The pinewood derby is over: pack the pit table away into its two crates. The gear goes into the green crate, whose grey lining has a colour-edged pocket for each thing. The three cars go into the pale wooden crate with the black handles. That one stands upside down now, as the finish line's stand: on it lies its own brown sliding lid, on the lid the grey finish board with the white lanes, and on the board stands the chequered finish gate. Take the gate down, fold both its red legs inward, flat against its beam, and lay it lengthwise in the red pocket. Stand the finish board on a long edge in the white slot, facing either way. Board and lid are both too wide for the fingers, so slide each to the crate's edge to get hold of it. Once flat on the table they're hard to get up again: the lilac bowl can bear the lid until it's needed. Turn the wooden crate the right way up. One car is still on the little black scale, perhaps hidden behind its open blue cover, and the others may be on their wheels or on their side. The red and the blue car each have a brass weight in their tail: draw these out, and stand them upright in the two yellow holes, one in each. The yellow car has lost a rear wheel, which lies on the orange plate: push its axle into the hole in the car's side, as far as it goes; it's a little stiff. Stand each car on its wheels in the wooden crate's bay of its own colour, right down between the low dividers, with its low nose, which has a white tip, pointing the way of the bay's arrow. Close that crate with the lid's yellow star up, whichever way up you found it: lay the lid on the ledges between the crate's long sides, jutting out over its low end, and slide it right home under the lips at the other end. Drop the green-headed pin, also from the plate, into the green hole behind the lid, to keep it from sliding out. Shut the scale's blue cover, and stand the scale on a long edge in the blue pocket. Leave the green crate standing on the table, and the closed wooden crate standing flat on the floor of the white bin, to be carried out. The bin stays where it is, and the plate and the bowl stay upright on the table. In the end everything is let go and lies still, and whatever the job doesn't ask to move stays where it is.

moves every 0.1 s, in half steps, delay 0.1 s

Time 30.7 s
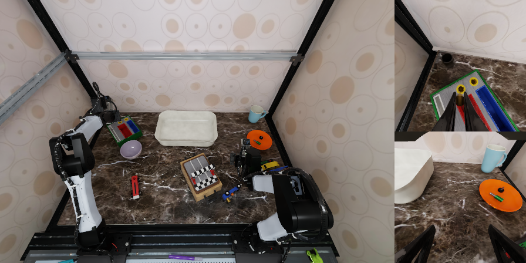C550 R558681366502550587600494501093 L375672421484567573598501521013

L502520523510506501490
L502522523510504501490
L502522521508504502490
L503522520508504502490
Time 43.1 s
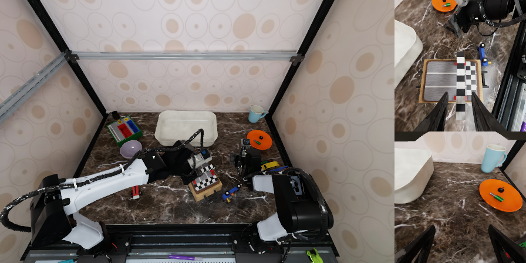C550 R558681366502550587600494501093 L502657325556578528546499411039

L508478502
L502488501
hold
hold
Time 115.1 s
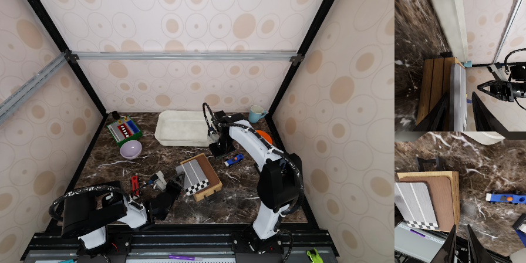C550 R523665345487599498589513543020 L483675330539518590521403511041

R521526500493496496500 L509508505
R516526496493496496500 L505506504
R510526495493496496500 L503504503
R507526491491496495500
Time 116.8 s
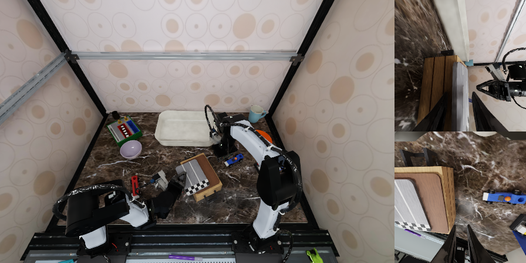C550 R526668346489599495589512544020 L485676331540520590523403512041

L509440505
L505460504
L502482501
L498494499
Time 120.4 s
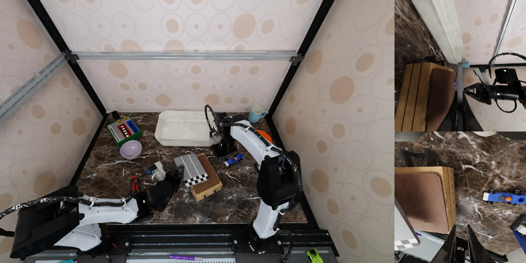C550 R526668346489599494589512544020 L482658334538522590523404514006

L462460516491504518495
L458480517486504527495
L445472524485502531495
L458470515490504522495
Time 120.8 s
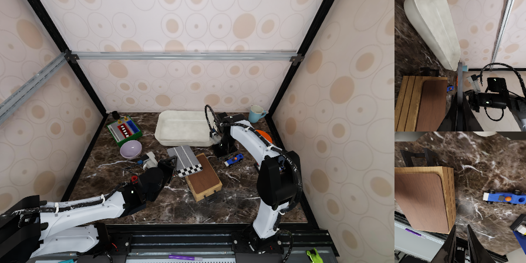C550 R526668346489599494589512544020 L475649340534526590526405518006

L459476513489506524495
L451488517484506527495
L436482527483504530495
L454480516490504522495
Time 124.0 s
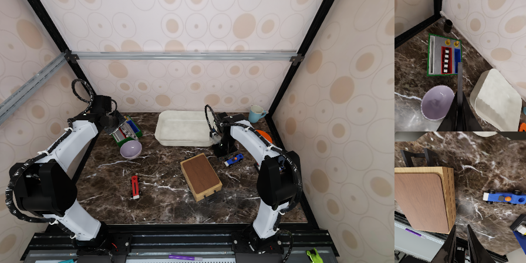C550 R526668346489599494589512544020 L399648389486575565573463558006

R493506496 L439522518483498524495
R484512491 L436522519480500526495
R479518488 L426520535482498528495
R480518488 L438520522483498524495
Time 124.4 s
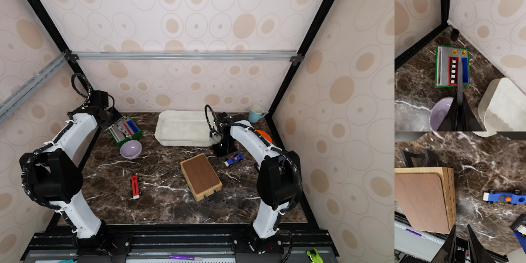C550 R526668346489599495589512544020 L391650394479576561575472560006

R480520488 L437524515480498526495
R482522489 L437524517480498526495
R480524488 L432520526480498526495
R482520489 L437522517481496524495
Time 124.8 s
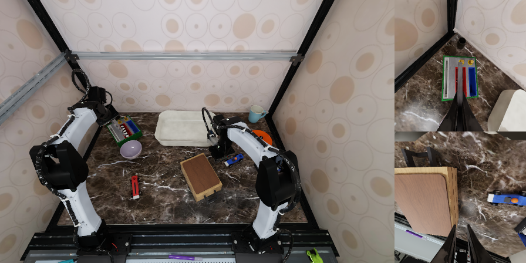C550 R523670344489599494589512544020 L381652400472577557576482563006

R484518491 L450530507481498522495
R486516492 L465534498482498518495
R486518490 L471534498485500515495
R486514492 L473530499488498513495
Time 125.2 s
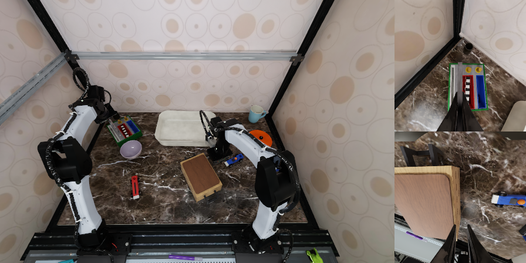C550 R521672343489599494589512544020 L375656403466578553576490564006

R490514493 L473524499490498514495
R490514493 L475518501492498512495
R492514491 L477514502492498512495
R492514491 L478514504495498511495
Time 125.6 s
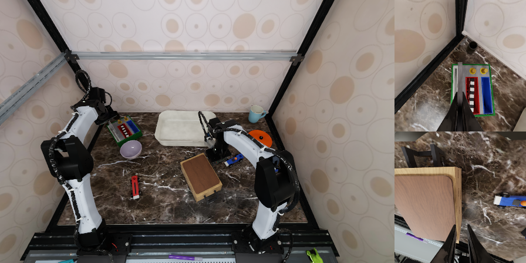C550 R520673343489599495589512544020 L372660404464579550576494564006

R492514491 L478516504495498511495
R492512491 L481514501493498510495
R494512492 L483510501495498509495
R496510493 L488504499495498509495
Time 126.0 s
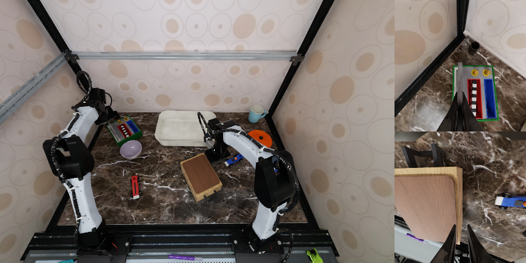C550 R519674343489599495589512544020 L371662405463579549576496565006

R496510493 L489502495495498509495
R496510493 L489502495495498509495
R498510493 L489502495496498507495
R498508493 L493504496496500507495
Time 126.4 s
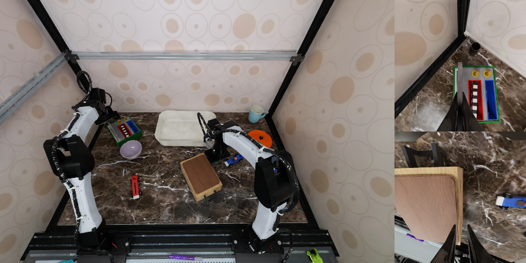C550 R519674342489599494589512544020 L370662405461578548576497565006

R499504498 L494504498
L496504499
L500504500
hold
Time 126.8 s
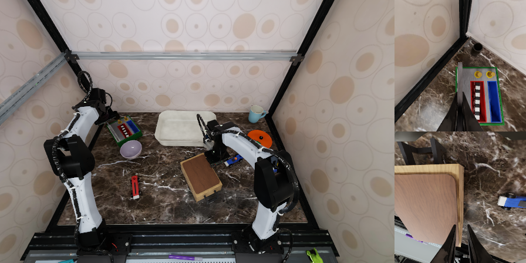C550 R519675342489599494589512544020 L369662405459578547576501565006

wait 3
L502504499
L502510499
L502516499
L503522497
L503526497
L503528497
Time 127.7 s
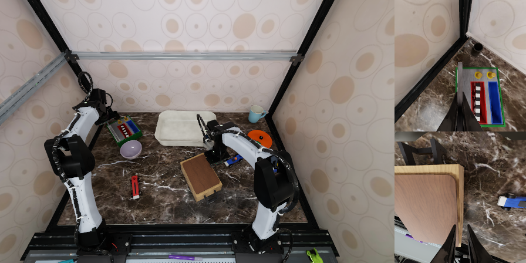C550 R519675342489599494589512544020 L369663405459578547576501565006

L502522499
L502520501
L502518499
L502512499
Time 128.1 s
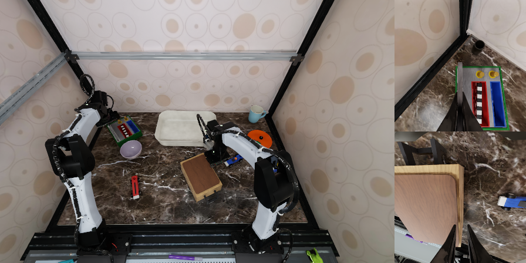C550 R519675342489599494589512544020 L369666405459578547576501565006

L502510499
L503510497
L503510497
L503510497
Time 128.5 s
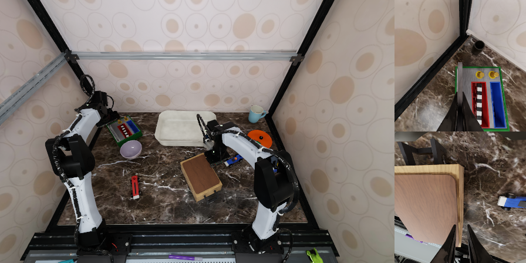C550 R519675342489599494589512544020 L369666405459578547576501565006

L503508497
hold
L500496500
L500492500
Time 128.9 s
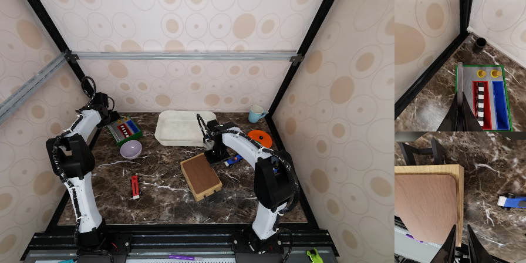C550 R519675342489599494589512544020 L369668404459578546576501565006

L500492500
L502492501
L500494500
L500494500
L500494500
L502494501
L502494501
L500494500
L500494500
L500494500
L502494501
L500494500
L500494500
L500494500
L502494501
R494506498 L502506501
R489510495502500501500 L500516500
R481512493 L500526500
R474510495506500502500 L500534500
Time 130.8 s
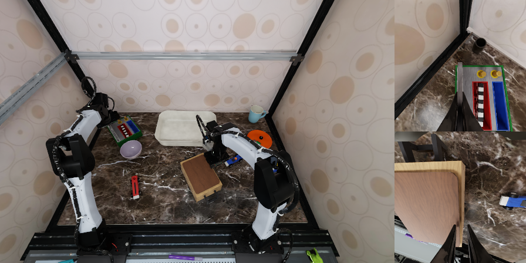C550 R518676340490599493589512544020 L369669405459578547576501565006

R468504497508500502500 L501536502
R464502494506502502500 L499536504
R462502493 L499528504
R462502493 L499520504
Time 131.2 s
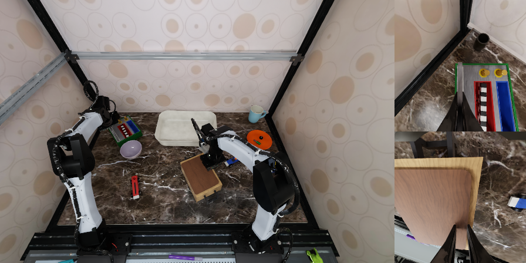C550 R513677338489599494588512546020 L369673404459579546576501565006

R462504493 L501514504
R462504495 L501514502
R473504501 L500516500
R483504508 L500514500
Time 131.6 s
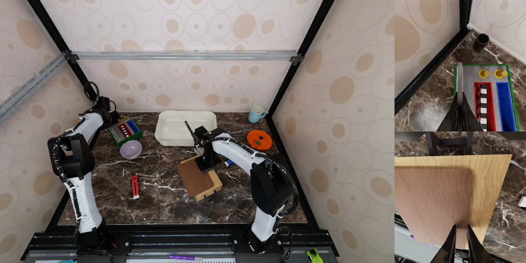C550 R508677335490599494588512546020 L369674405459578547576501565006

R492504512 L500508500
R494504515 L501504502
R494482513 L500506500
R494464515 L500506500
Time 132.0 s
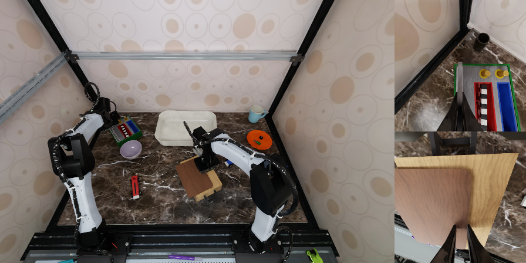C550 R507677334490599495589512545020 L369674405459578548576500565006

R496452513 L501506498
R500462508 L501506498
R506470502 L501506498
R508472500 L501506498
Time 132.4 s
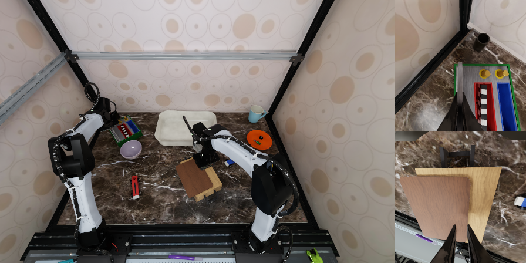C550 R506671336488599496589512545020 L369674405459578548576500565006

R507468504 L501506498
R507470506 L501506498
R507472504 L500504500
R507472506
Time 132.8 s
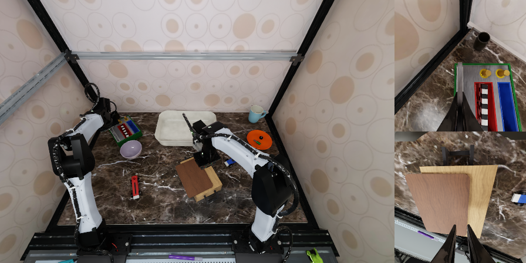C550 R507668335489599495589512545020 L369675404459578547576501565006

R507472506
R506474508
R507480506
R507486506
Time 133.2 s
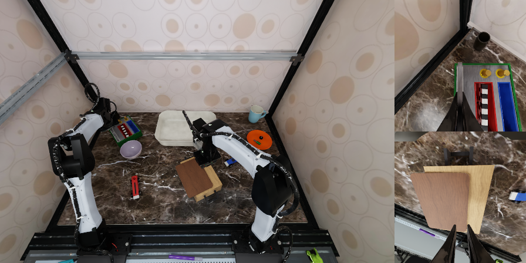C550 R507665335489599495589512544020 L369675404459578547576501565006

R506490508
R506490508
R504490509
R504490509
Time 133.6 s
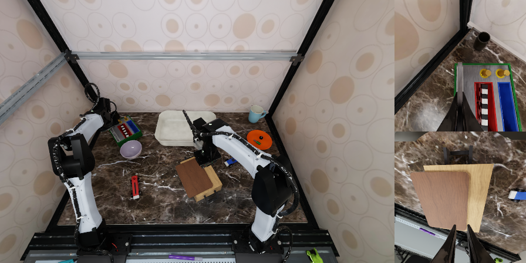C550 R507665335490599495589512544020 L369675404459578547576501565006

R502492507
R503496505
hold
hold
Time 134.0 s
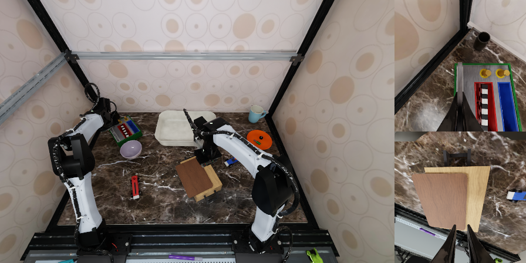C550 R507664336489599495589512544020 L369675404459578547576501565006

hold
hold
L500500500501500498519
L500500500501500498519
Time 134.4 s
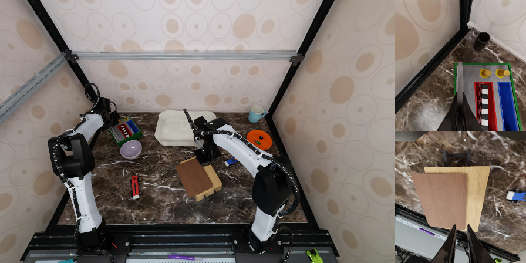C550 R508664336489599495589512545020 L369675404459578547576501565007

L500500500501500498515
hold
hold
hold
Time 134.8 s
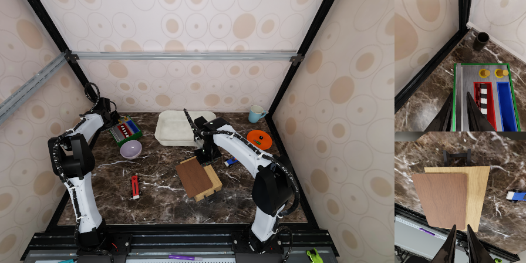C550 R508664336489599496589512545020 L369675405460578548576500565023

L504482495
L509462492
L512444489
L514432487
L529424471504500495519
L548418457507502490519
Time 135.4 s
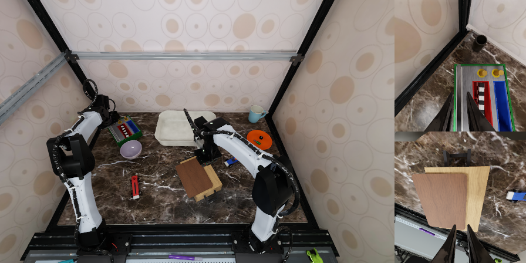C550 R508663336489599496589512545020 L369670404460579547576500565027

L562412449513502485510
R517500484512502503540 L574412446513504483500
R535500471521502506540 L577420447514504481500
R549502458527502508540 L574434446512504480500
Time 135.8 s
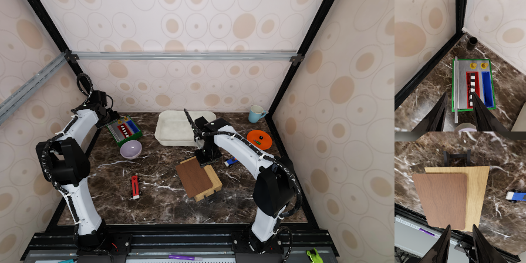C550 R509663335488599498589512545049 L376658399465578552577493563041

R550500464533502507525 L575452440510504478500
R547506474535502508515 L578460437511504476500
R544514475533502507500 L580464438511504476500
R544514477533502507500 L584472441515504475500
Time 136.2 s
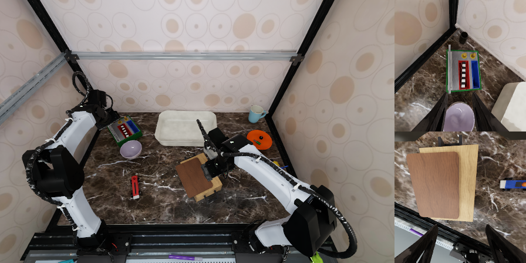C550 R520662324483597515589508545083 L388651390475579556577481561041

R544510477536502506500 L587480442517504476500
R544510477534502505500 L584488445517504476500
R546508478534502505500 L583492449520502474500
R546508478534502505500 L582492453524502474500
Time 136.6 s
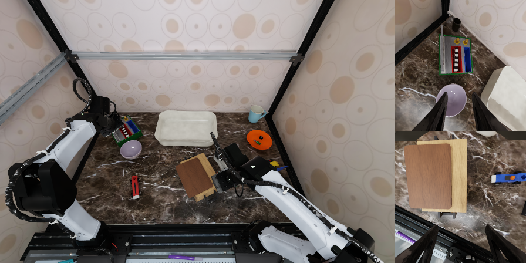C550 R527662318480593530589505545083 L399651381484578560577472558041

R546510476532502505500 L580496452524502474500
R528510489522502502500 L580498454524502474500
R511510505513500499500 L580498458524502474500
R498512516 L579502458524502476500
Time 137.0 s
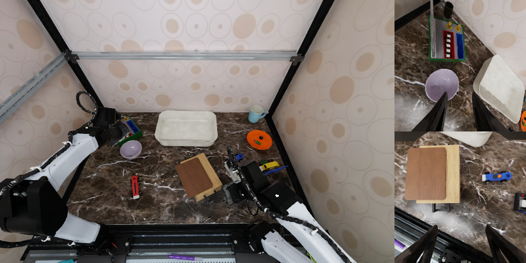C550 R535660312476586545589502545083 L411653372493575565574460554041

R494518515 L577504457524502474500
R494516515 L575506455524502474500
R494514513 L572504458524500474500
R495510511 L572504458524500474500
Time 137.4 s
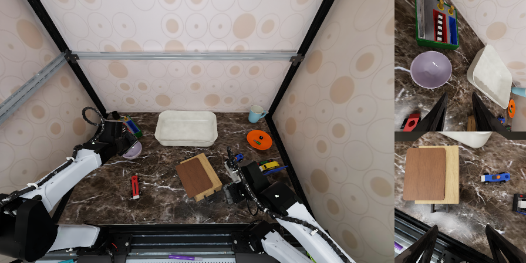C550 R535661312477586545589500545083 L422657364503571570570448549041

R495504509 L572504458524500474500
R496500505 L568506457522498475500
L566504459522498475500
L564504458524496474500
